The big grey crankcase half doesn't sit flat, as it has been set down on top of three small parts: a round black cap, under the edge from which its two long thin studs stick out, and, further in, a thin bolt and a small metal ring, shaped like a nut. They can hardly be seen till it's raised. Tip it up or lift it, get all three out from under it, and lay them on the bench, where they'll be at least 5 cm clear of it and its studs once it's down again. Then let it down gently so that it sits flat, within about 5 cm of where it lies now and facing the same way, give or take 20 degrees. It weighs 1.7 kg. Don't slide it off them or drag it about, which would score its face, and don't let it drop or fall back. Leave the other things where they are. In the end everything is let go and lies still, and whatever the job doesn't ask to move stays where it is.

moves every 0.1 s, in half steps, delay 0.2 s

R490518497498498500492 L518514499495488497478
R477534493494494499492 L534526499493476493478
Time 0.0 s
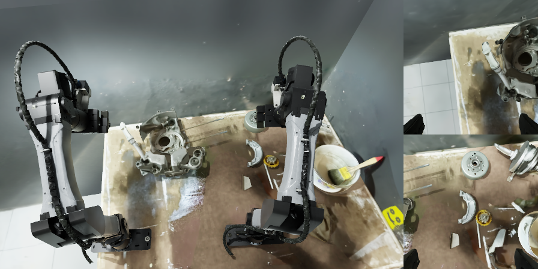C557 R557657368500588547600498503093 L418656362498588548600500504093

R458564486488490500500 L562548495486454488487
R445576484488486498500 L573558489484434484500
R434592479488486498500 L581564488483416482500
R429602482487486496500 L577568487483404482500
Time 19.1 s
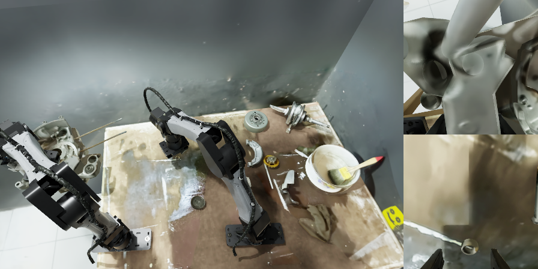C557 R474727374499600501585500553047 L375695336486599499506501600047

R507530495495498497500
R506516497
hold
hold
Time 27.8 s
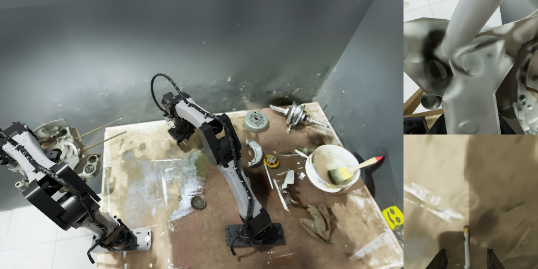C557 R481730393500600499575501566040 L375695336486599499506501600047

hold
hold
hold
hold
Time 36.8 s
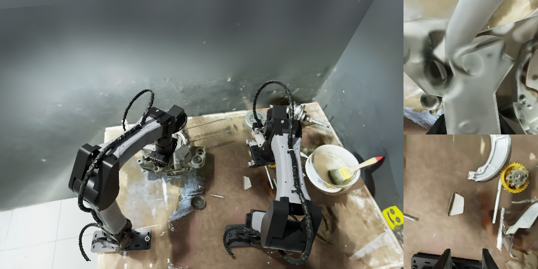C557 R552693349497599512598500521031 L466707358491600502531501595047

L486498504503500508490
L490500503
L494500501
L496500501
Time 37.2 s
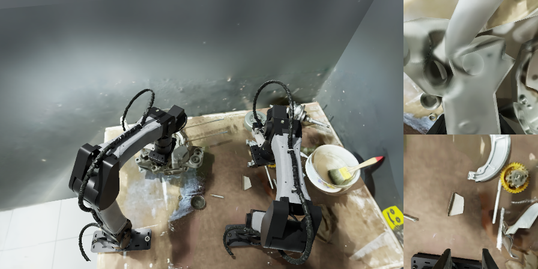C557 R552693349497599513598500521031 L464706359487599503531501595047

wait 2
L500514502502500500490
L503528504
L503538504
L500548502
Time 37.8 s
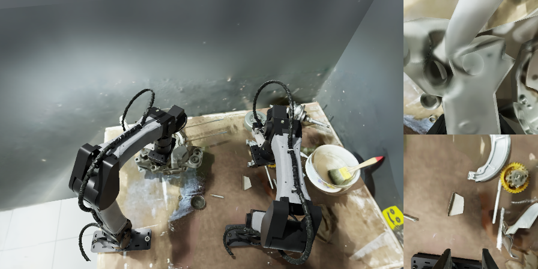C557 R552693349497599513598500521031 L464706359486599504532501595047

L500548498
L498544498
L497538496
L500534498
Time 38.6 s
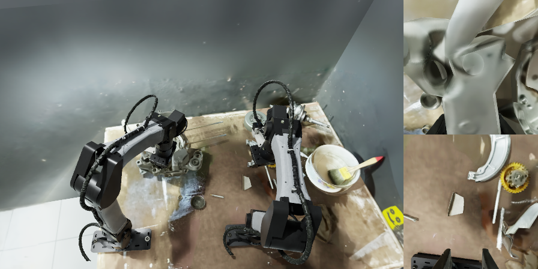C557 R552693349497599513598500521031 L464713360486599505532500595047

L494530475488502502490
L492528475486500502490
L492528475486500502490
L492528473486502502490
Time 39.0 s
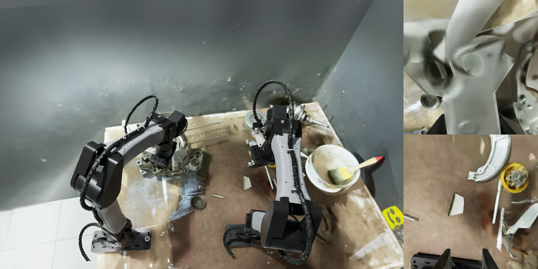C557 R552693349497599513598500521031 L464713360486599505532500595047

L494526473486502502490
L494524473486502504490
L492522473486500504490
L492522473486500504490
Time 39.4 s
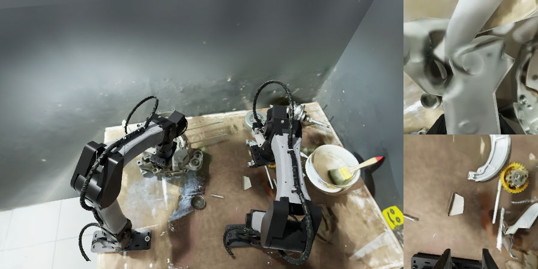C557 R552693349497599513598500521031 L464714360486599506532499595047

L490522473486500504490
L492522475486500504490
L492520475486500504490
L492520475486500502490
L493520477486500502490
L495520477488500502490
L497520476488500502490
L495520477488500502490
L495520477488500502490
L495520477488500502490
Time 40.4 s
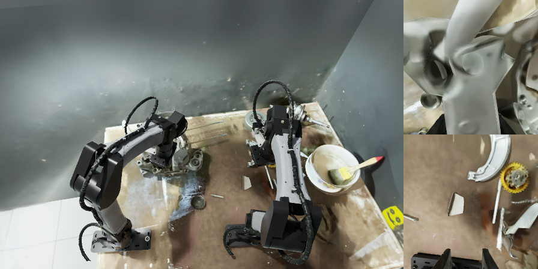C557 R552693349497599513598500521031 L464714360486599506532498595047

L497520476486500502490
L495520479486500502490
L495520477486500502490
L497516482490500501529
L498512486494500501528
L498508488494500501525
L500498488492500499500
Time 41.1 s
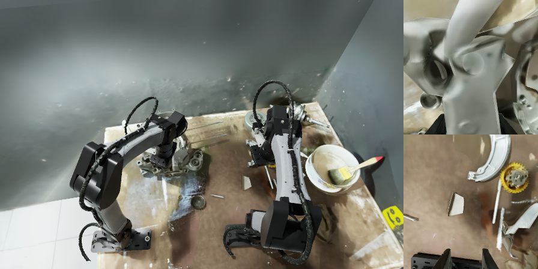C557 R552693349497599513598500521031 L464715360486599507532498595061

L502476484492500499500
L506456483492500499500
L507426479494500499500
L506406473494500499500
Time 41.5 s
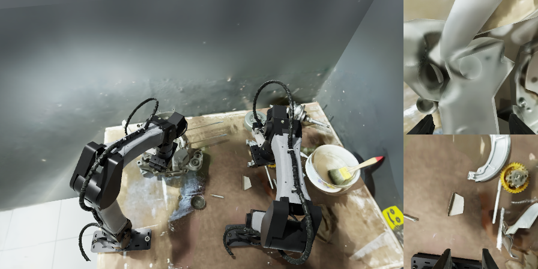C557 R552693349497599513598500521031 L464714361486599508532497595074

L477394453492500499500
L446392437488498500500
L418402425484498502500
L406410425482500503500
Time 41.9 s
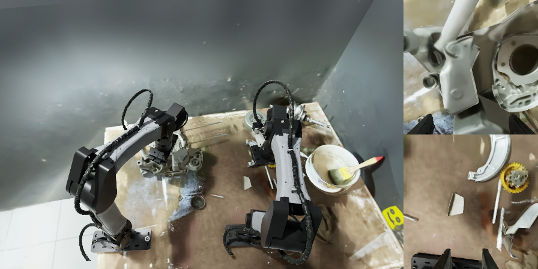C557 R552693349497599513598500521031 L465701362487598514532491594074

L417428429480504503500
L432440433478506503500
L453458442480508501500
L468468448482506499500
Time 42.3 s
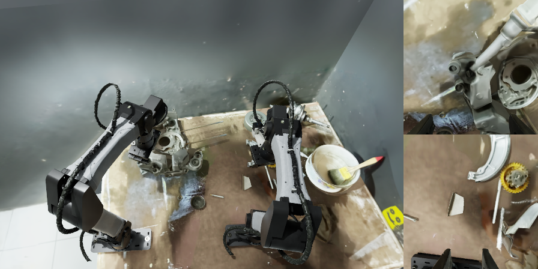C557 R552693349497599513598500521031 L451688356486598515529490595074

L483480456484506498500
L493484465486504498500
L500488470485504496500
L500488474487502496500
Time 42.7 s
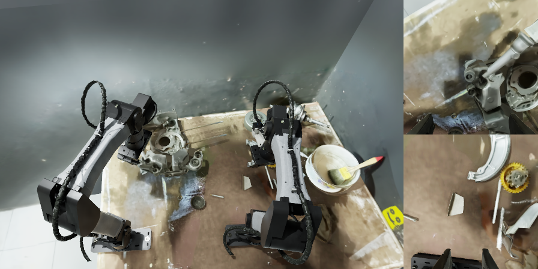C557 R552693349497599513598500521031 L446684353485598512531493595074

L502490475487502496500
L502492475487502496500
L503494477489502496500
L503498479489500496500
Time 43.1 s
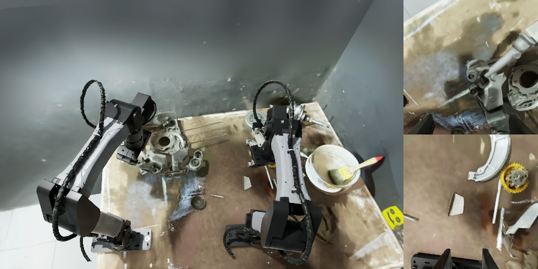C557 R552693349497599513598500521031 L445683352484598512532494595074

L504500485492500497500
L503500492
L504502497
hold
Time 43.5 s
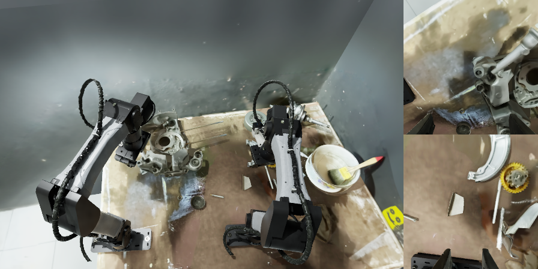C557 R552693349497599513598500521031 L446682350486599507532498595074

L501502504
L501502504
L501502504
hold
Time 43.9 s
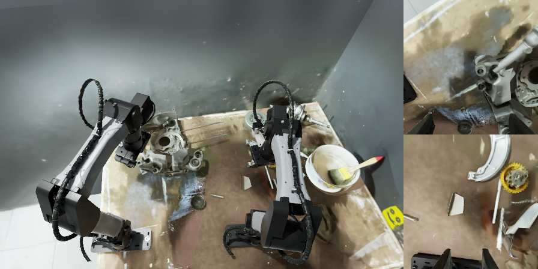C557 R552693349497599513598500521031 L446683349486599506532498595074

hold
hold
hold
hold
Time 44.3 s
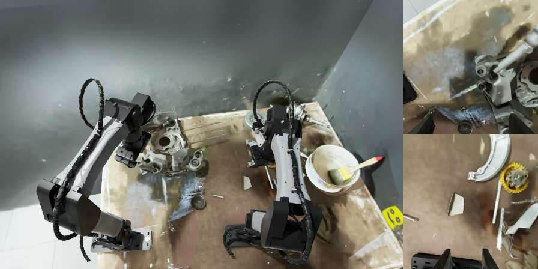C557 R552693349497599513598500521031 L446683349486599506532499595074

hold
hold
hold
hold
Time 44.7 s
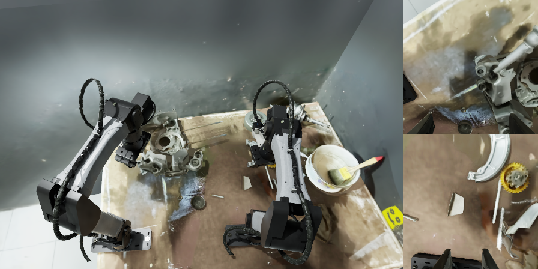C557 R552693349497599513598500521031 L446683349486599506532499595074

hold
hold
hold
hold
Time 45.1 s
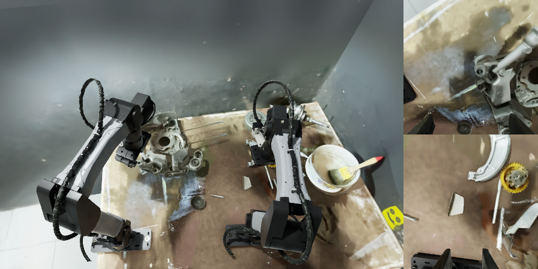C557 R552693349497599513598500521031 L446683349486599506532498595074

done
